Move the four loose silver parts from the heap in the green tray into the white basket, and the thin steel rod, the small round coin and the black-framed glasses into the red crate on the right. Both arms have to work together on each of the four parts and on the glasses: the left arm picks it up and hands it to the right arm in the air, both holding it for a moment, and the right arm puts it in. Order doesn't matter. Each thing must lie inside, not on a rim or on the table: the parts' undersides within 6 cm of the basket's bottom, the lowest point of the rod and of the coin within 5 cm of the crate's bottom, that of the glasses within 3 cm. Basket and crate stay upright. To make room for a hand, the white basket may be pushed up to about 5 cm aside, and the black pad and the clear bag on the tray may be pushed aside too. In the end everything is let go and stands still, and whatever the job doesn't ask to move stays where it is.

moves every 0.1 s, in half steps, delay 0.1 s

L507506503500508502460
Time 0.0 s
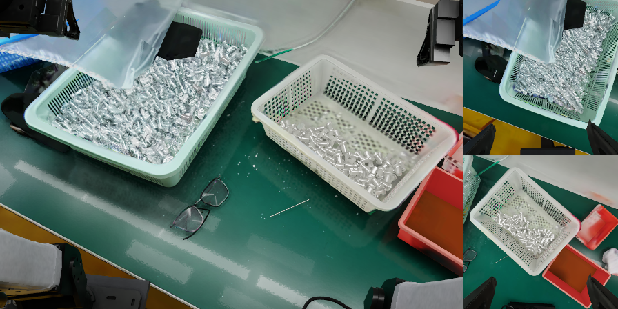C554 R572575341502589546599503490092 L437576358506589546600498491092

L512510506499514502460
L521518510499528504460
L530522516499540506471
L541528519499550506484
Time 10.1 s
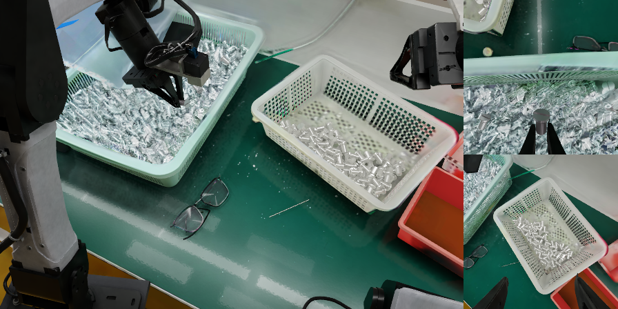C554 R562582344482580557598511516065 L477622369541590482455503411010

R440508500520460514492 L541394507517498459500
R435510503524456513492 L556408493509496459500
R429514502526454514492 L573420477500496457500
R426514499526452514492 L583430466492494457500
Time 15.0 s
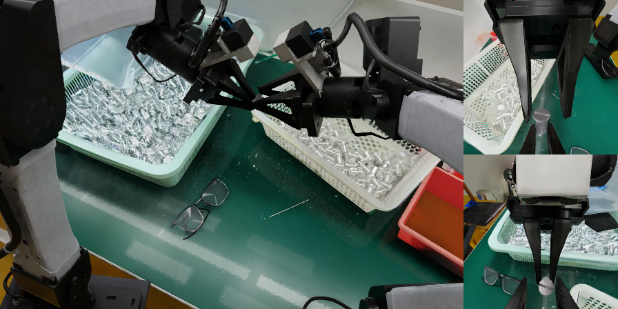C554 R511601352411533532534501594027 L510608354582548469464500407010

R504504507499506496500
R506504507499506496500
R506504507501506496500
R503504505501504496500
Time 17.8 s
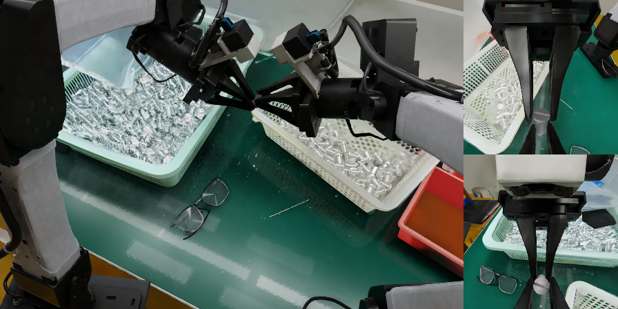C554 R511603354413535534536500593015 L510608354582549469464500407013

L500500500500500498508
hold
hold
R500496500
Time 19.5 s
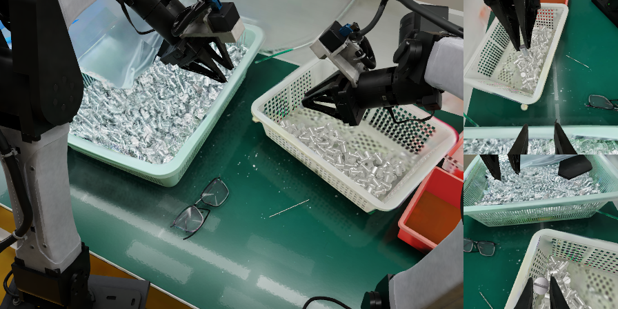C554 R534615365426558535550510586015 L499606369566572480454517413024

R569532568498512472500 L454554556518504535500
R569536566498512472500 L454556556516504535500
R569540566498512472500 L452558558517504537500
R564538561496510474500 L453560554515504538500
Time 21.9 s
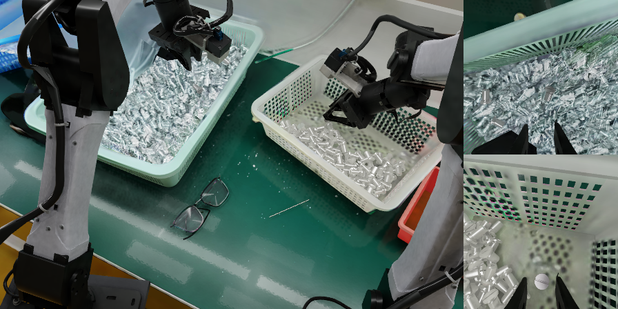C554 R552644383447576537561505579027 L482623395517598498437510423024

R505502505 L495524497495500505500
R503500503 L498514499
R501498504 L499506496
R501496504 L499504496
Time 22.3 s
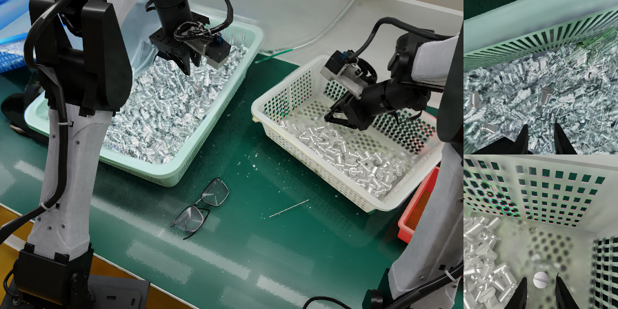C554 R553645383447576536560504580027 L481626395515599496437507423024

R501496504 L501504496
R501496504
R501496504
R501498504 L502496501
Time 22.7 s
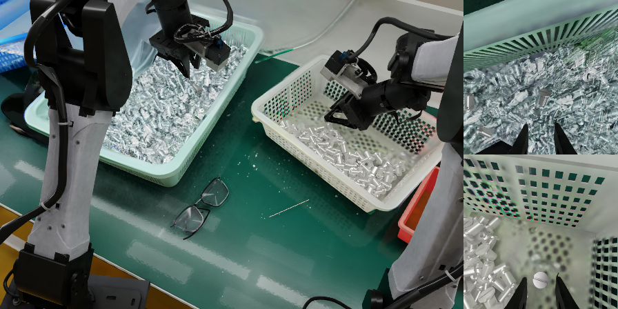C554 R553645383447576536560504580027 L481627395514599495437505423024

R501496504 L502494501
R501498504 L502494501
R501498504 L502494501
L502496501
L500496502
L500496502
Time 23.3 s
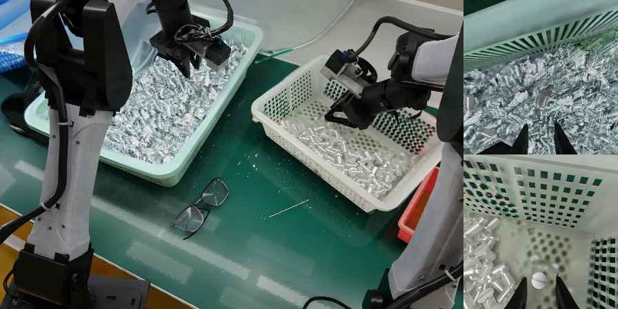C554 R553645383447576537560504580027 L481628395514599495437505423024

L500496502
L500512500496502501500
L501528498493504504500
L502528500493504504500
L500536498491506504500
L500534498491506504500
L498528499493504504500
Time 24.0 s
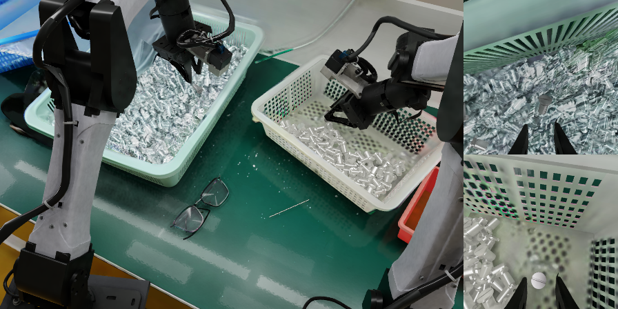C554 R553645383447576537560504580027 L481631395513599492435502424024

L498520500495504503500
L498512500
L498516500
L498520500
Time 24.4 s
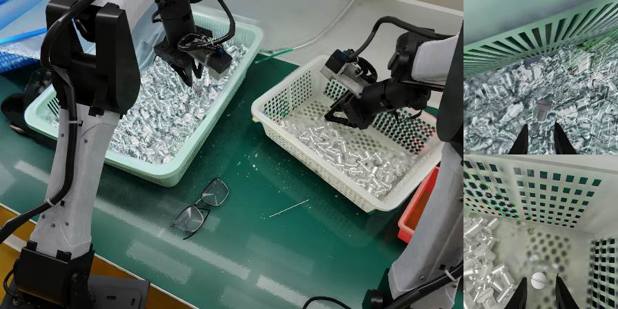C554 R553645383447576537560504580027 L481633394512599490434500424024

L497526497
L497530495
L496532491495502503500
L496528491
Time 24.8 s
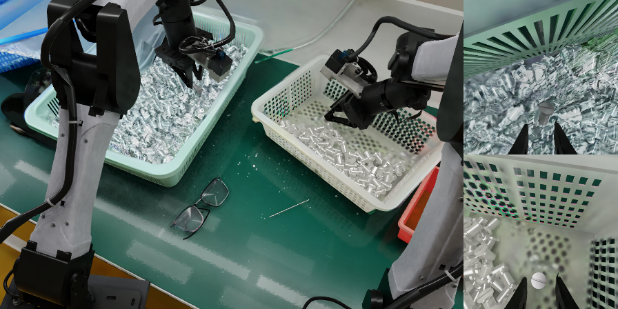C554 R553645383447576537560504580027 L481636395512599490434500425024

L494520491
L496510493
L494510493
L494510493
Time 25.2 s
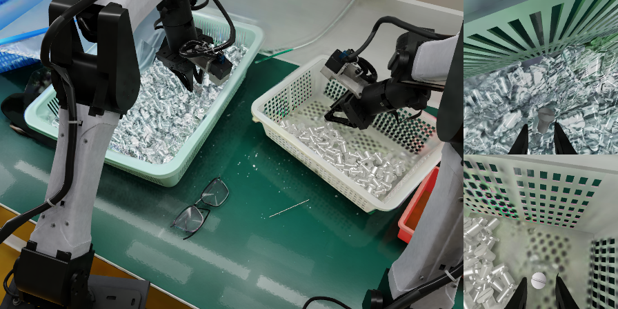C554 R553645383447576537560504580027 L481637395512599489434500425024

L494510493
L494510493
L494510493
L496510493
L496510493
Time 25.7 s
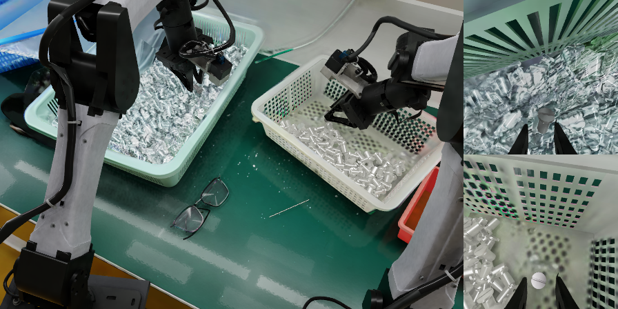C554 R553645383447576537560504580027 L481637395512599490434500425024

L497510495
L497510495
L497510495
L497510497
L497510497
L497510497
L497510497
L497510497
L497510497
L497510497
L497510497497500503495
L497510497499500502495
L498510499499500502492
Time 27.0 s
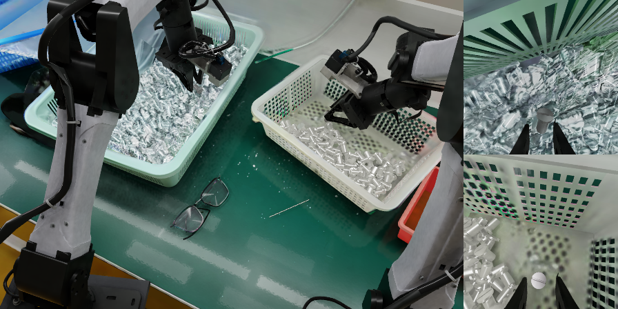C554 R553645383447576537560504580027 L481637395512599490434500425021

L497510495497498503492
L498510499496498501492
L497510497496498501494
L497508497497498503495
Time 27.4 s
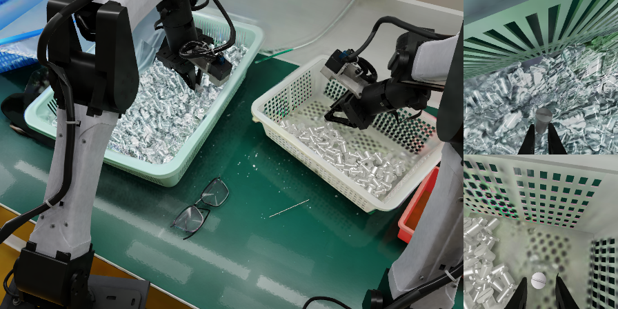C554 R553645383447576537560504580027 L482637395512599490433501425011

L495510497497498503495
L495510497497498503495
R501484498 L495488497496498499506
R501468498 L493468496497498497500
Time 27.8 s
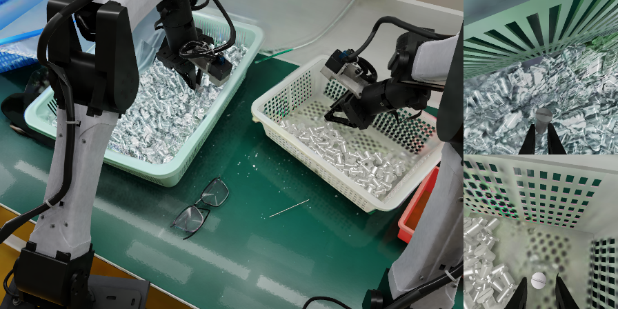C554 R553645383447576537560504580027 L481637394512599490433501425011

R505438495 L498436492502496481500
R507410496 L510406500514494464500
R497390488513498503500 L515374492519490450500
R485378479520494508500 L514342491525488441500
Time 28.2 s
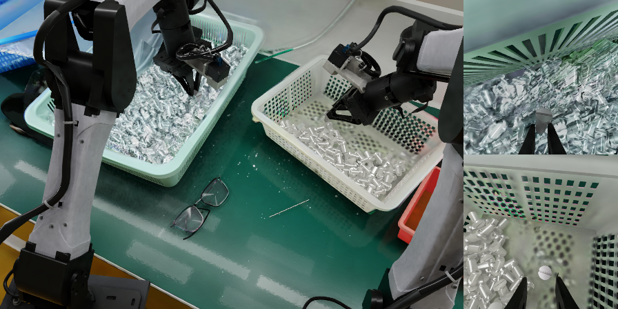C554 R553639381446577533561509579027 L481636389516597483434498425011

R461388456522488515500 L522332487525488439500
R443402439524484523500 L526342482520488438500
R434422427520482526500 L537376473510488444500
R431432426517480527500 L541402466502488448500
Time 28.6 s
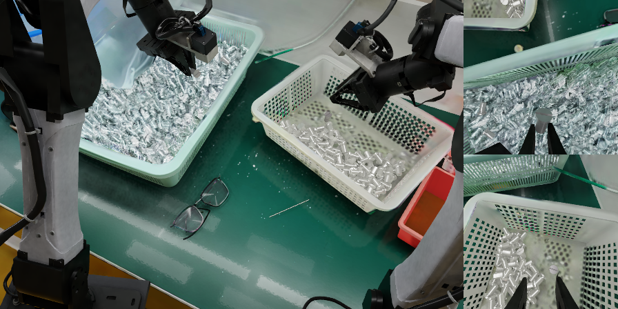C554 R550624376441571539558504581027 L482618385540591491441518422011

R441444440516482523500 L541420472500490457500
R440442438516482523500 L545430465491488461500
R435442431514482525500 L552436459486486464500
R438446438514482524500 L551440462488486468500
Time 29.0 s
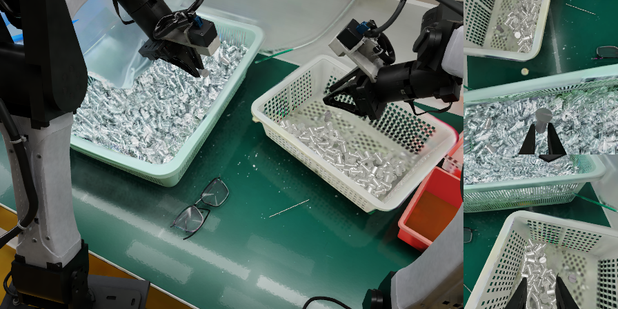C554 R543616368432562540553504584027 L487614378554583485447520418011

R436444435514482524500 L556440456486488466500
R435444431514482525500 L562438451484488465500
R440450436514484524500 L557440456484488469500
R440446436514482524500 L559440455482488467500
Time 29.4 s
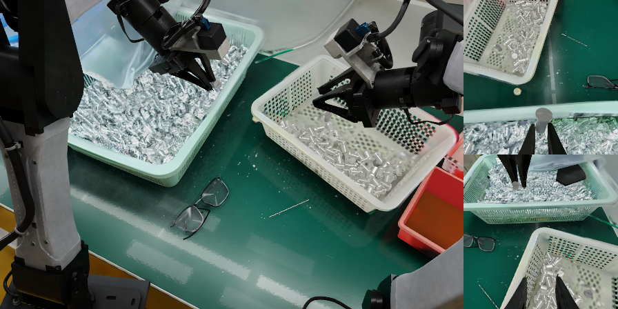C554 R536609360425553539547502588027 L493614370562575477453513413011

R439450432510484524500 L559440453482486467500
R442454436508484525500 L554440457484488469500
R445466451505486521500 L550438460484488469500
R451482466500490518500 L546438469487488470500
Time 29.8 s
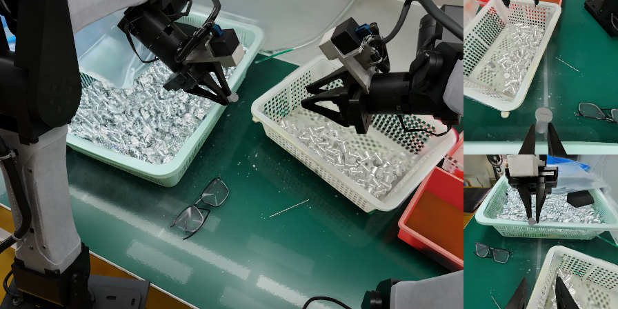C554 R529601354418543538542498591027 L500615362570566471457506410011

R456496471495492515500 L541440472487490472500
R463498472493494514500 L536440477490492476500
R467498473494494512500 L531440483495492477500
R473498473494494510500 L524440490499494480500
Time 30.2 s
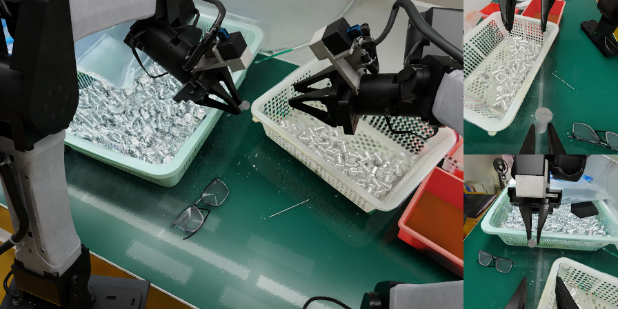C554 R524600353415538537539497592027 L505615357575558468461499408011

R474500475494494508500 L522440491500494482500
R475502479496494507500 L522442491500494482500
R473504482497494507500 L522444489500494482500
R473508482496496507500 L522444489500496482500
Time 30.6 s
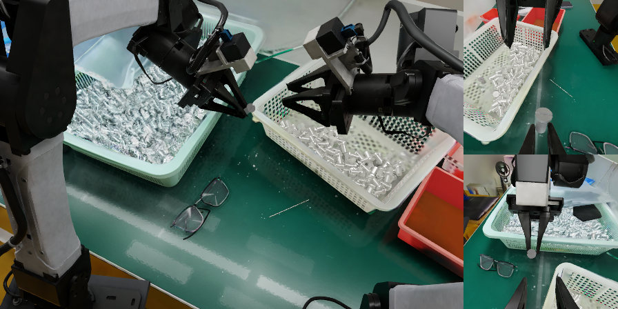C554 R522600353414536537538498592027 L507614355577555467463496407011

R477508481493496506500 L521444493502496481500
R483508479491496504500 L518444498504496483500
R487506480495498503500 L513444501507496484500
R489506480 L511444502507498484500
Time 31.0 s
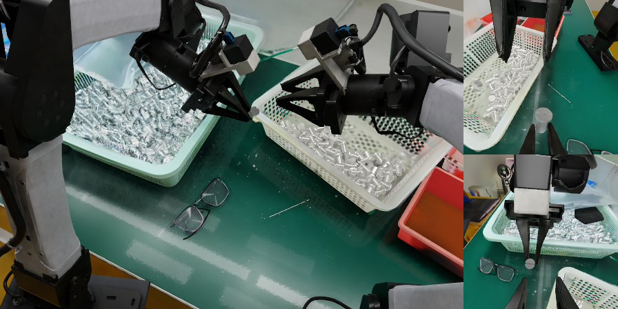C554 R520600353414535536538498593027 L508614353578552466464494407011

R489508480495498503500 L511444504509498486500
R489506480 L511446504509498486500
R492502485 L509452504507498488500
R496498491 L507466504504500491500
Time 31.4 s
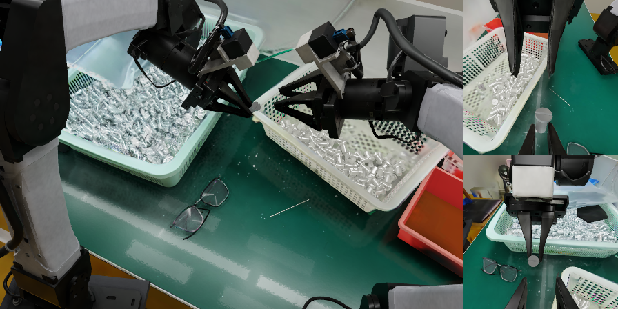C554 R519601352413535535538501593027 L509611353580550468464497407011

R497500495 L506482507503500495500
R497500497 L504490507
L503494505
L501498504
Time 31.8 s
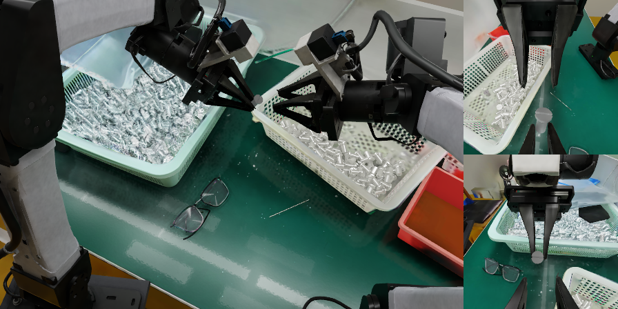C554 R519601351413535535537501593027 L510608353582548468465499407011

hold
hold
hold
hold
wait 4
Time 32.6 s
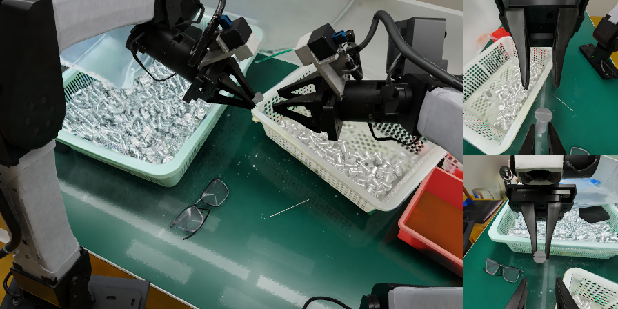C554 R519601351413535534537501593027 L510607354582548469464500407011

hold
R488498503503500497500
R479498505505502497500
R477500505503504497500
R485506508499508496500
R490512511495510495500
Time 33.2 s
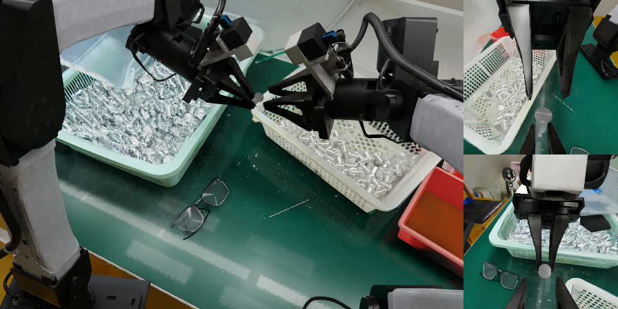C554 R514599351412532534534496594027 L510607354582548469464500407011

R493514512495510495500
R491514514495508495500
R491516516495508497500
R493516516495508497500
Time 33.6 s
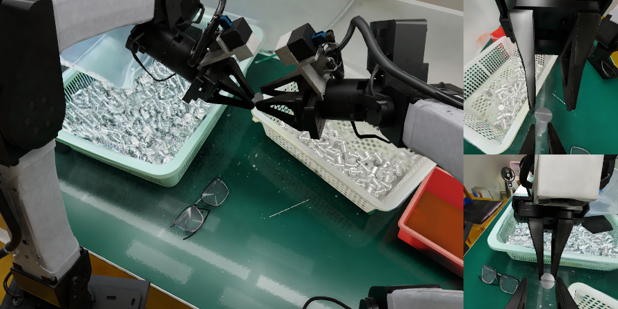C554 R512599351412532535535495594027 L510607354582548469464500407011

R499520515493508496500
R505520511493508496500
R507518513493508496500
R507518513495508495500
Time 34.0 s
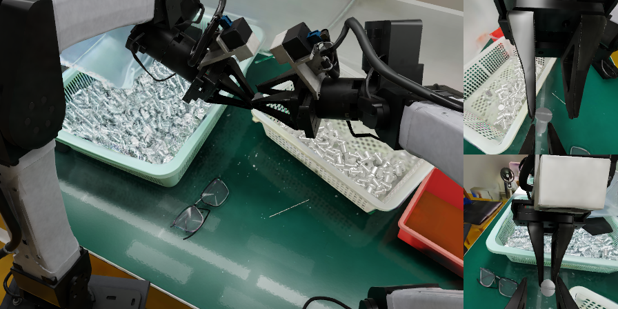C554 R510599352412532535536495593027 L510607354582548469464500407011

R505518513495506495500
R505516511495506497500
R504510507
R503504503
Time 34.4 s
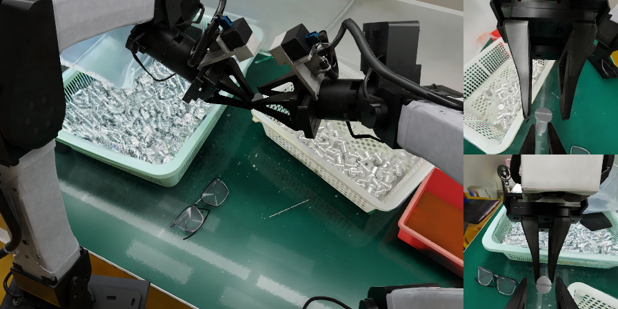C554 R511601353414534537538497592027 L510607354582548469464500407011

R500502500
hold
hold
hold
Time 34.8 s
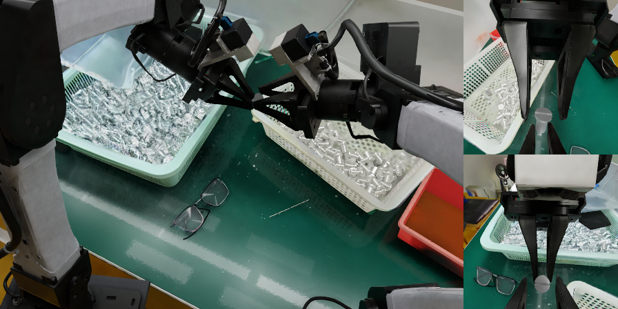C554 R511602353414535537539497592027 L510607354582548469464500407011

hold
R500498500500498500495
R500498500500498500495
R500498500500498500492
R500496500500498500492
R500494500502498500492
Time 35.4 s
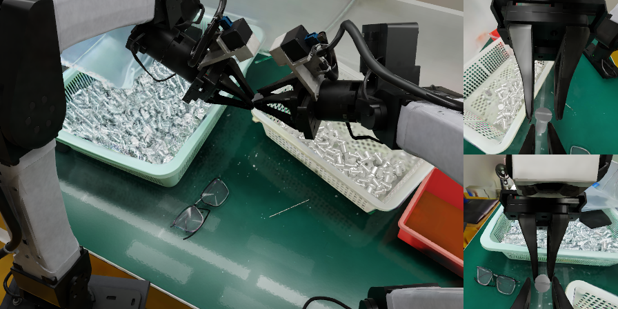C554 R511602353414535537539498592018 L510607354582548469464499407011

R500494500502500500493
R500494500502498500493
R500494500502498500495
R498494500502498500495
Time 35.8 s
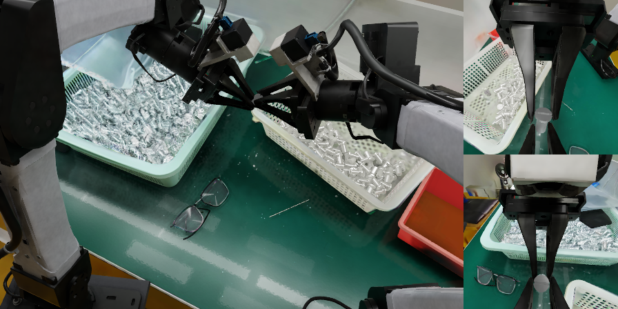C554 R511602353414536537539498592015 L510607354582548468464499407011

R498494500502500501506
R498496500
R498496500
hold
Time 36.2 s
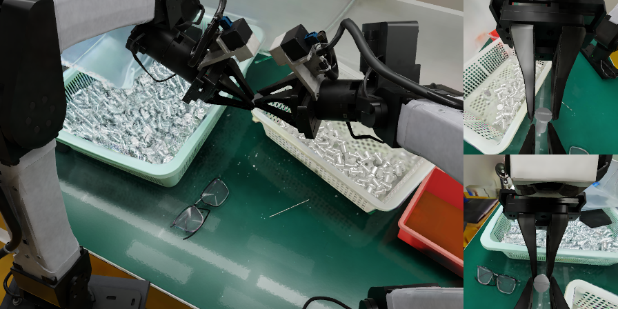C554 R511602353414536537539498592015 L510607354582548468464499407011

hold
hold
hold
hold
hold
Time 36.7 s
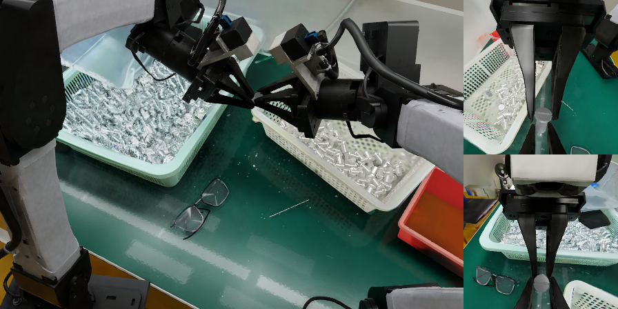C554 R511602353414535538539497592015 L510607354582548469464500407011

hold
hold
hold
hold
L500502498500500500517
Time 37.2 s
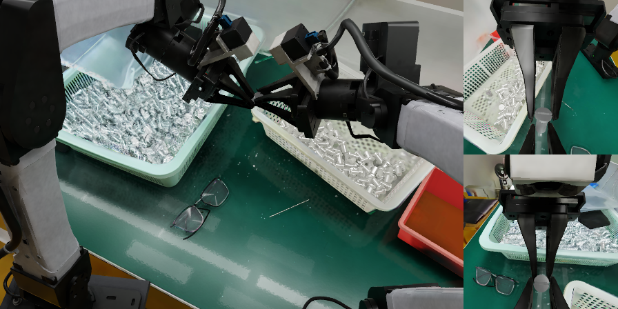C554 R511602353414535538539497592015 L510607354582548469464500407011

L500502498500500500517
L499502496498500500509
R504502499 L499502496
R504504499 L499502496
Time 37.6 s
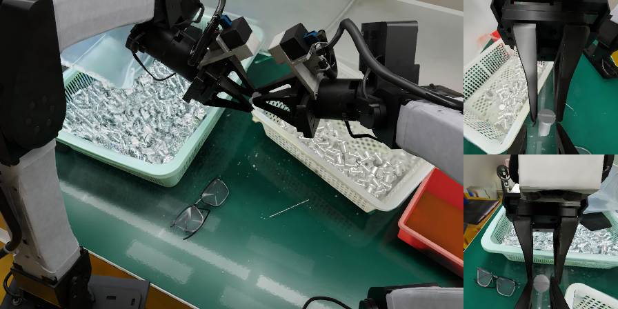C554 R511601353413534537538497592015 L510607354582548469464500407027

R504504501 L499502496
R523498493 L482492504
R540492485 L466484512500500502500
R561492498501502494500 L465488543514500509500
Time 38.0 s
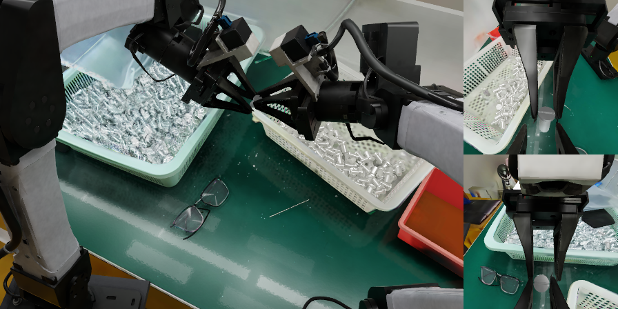C554 R512602351414536536539501592015 L509607353581548467464496407027

R573496516506504488500 L469494579530500516500
R560490529513502487500 L477504569529502518500
R557506542510502483500 L478514565526502523500
R557520550504504481500 L477520567525500527500
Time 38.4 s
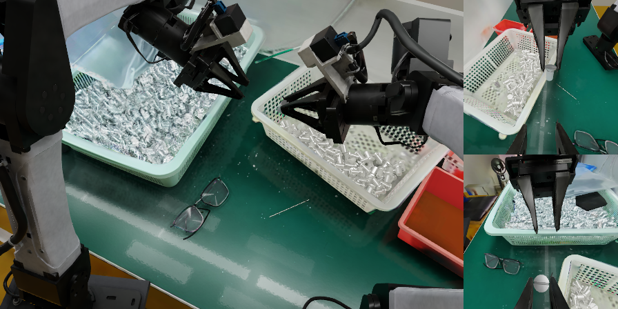C554 R522604351417542537543506590015 L506606360578555471464502407027

R567532558501506477500 L476520575527500529500
R572540561500508473500 L475522578528498531500
R577542564499510471500 L473522578528498532500
R579544564497512470500 L471522577528498532500
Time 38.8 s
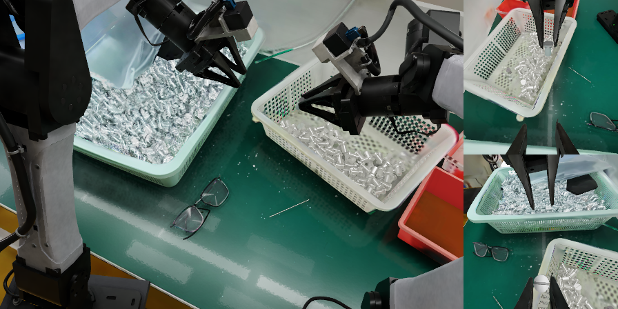C554 R531609358422550537547507588015 L505608370571567477463508408027

R578546562495512468500 L471522577528498532500
R580548559493512469500 L471522577528498532500
R582550559491512469500 L471522577527498535500
R583554559489512470500 L471522577527498535500
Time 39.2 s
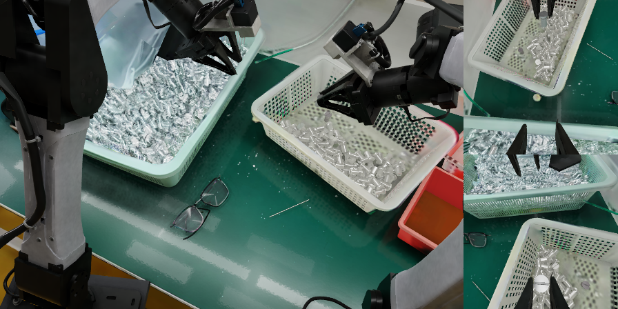C554 R541616366431561538553507585015 L503611381561578487462515409027

R581558557489512472500 L473524576529500534500
R578558554489512472500 L472524574529500534500
R567570542493508477500 L469528577529500534500
R557578534495506481500 L471530579531500536500
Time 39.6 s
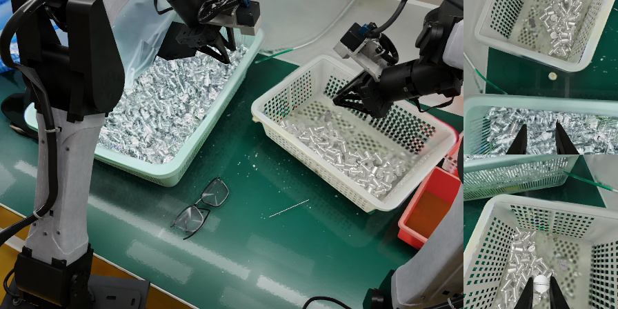C554 R551624373440571538559506581015 L500615392550587498461520410027

R545576526497504486500 L473528568526500533500
R535568517496502491500 L473526560524500531500
R525560509496500493500 L476522555523500528500
R522554505497500495500 L478518548522500526500
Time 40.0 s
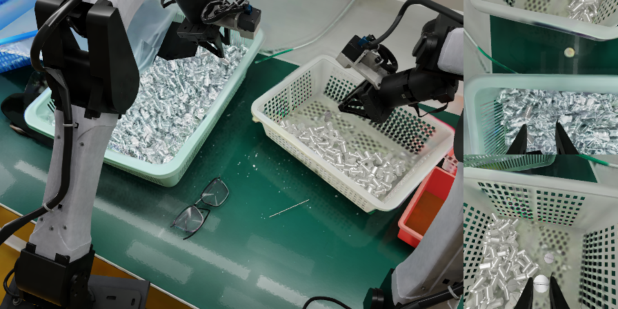C554 R556633377445574538560504580015 L497619402537592508459524412027

R518552500497500495500 L482514545520502522500
R518548498495500495500 L485510541519502518500
R516540496495500497500 L488508529514502515500
R514540497 L489506523511502514500
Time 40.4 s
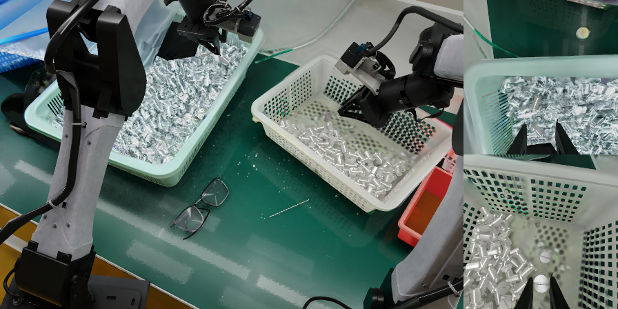C554 R557637378445574538560503580015 L495622407530594515457527414027

R514540497 L491506525511502512500
R511544495 L491508525511502512500
R511546495495500497500 L491506525511502512500
R511544495 L491506525511502512500
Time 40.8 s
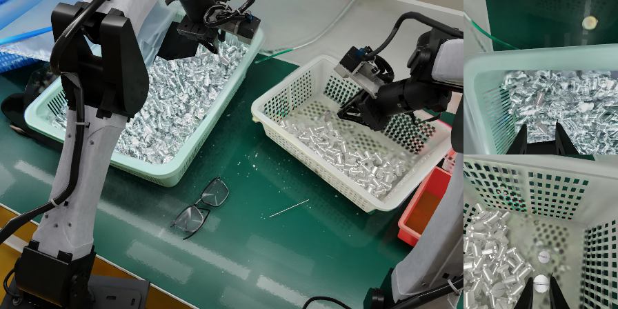C554 R557639379446574539560503580015 L494623410527595517456528415027

R513538495495500497500 L492502520511500510500
R511532495495500497500 L493502514509500510500
R511528495495500497514 L494500510506502509500
R511528495495500497512 L494500508504502507500
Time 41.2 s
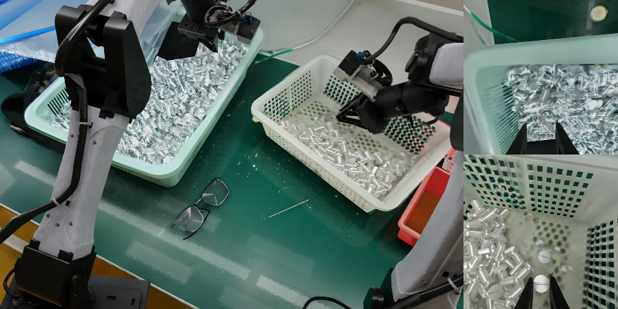C554 R557641378445574539560503580018 L494624412525595520455530416027

R511528495495500497506 L496500507506502507500
R511528495 L496502509506500507500
R511522495 L495502503503500505500
R508512498 L496498499
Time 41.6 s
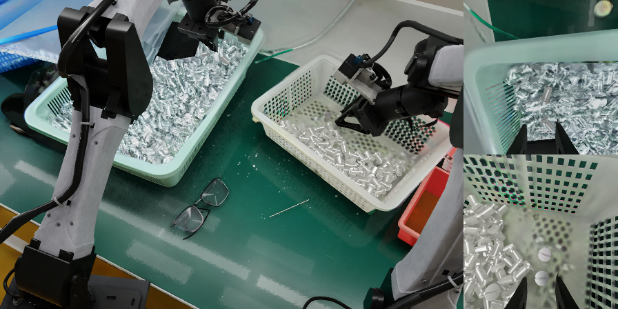C554 R558643378446575537560504580027 L494624413523595522454530416027

R504504499 L496498499
hold
hold
hold
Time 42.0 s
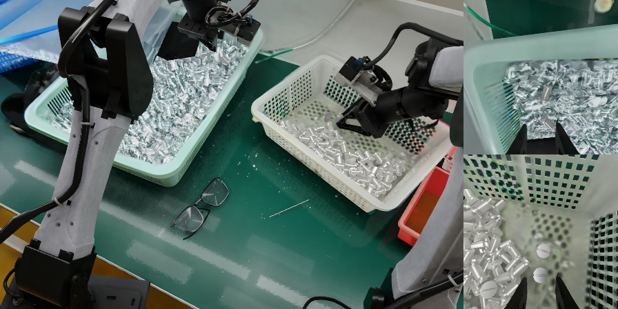C554 R558644378447576537560504580027 L493624413522595522454530417027

hold
L500496498
L500494498
L500492500
L503486503
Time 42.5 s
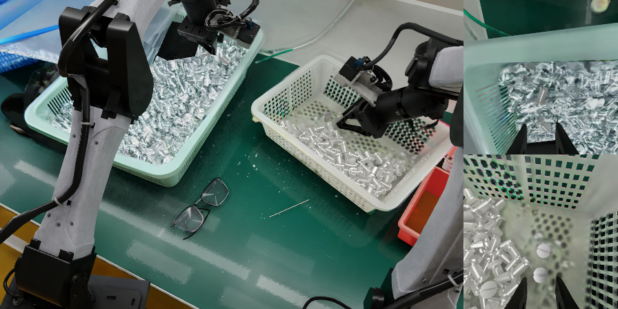C554 R558644378447576537560504580027 L493626412521596520453528416027

L502486501
L503484503
L502484501
L500486502
